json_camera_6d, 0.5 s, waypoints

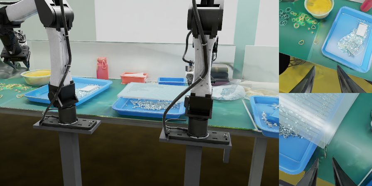R 235 12 1102, -8 82 57, 96 -9 28, 31. L -513 -117 1155, -3 61 79, 100 -2 5, 51. Camera 418, 0 -95 -30
{"right": {"position": [0.235, 0.012, 1.102], "rotation": [-0.282, -0.565, 0.775, 0.956, -0.095, 0.279], "gripper": 0.031}, "left": {"position": [-0.513, -0.117, 1.155], "rotation": [-0.046, -0.794, 0.607, 0.998, -0.017, 0.054], "gripper": 0.051}}

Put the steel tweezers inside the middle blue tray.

{"right": {"position": [0.232, 0.037, 1.101], "rotation": [-0.273, -0.561, 0.781, 0.958, -0.087, 0.273], "gripper": 0.025}, "left": {"position": [-0.512, -0.117, 1.155], "rotation": [-0.046, -0.794, 0.607, 0.998, -0.017, 0.054], "gripper": 0.051}}
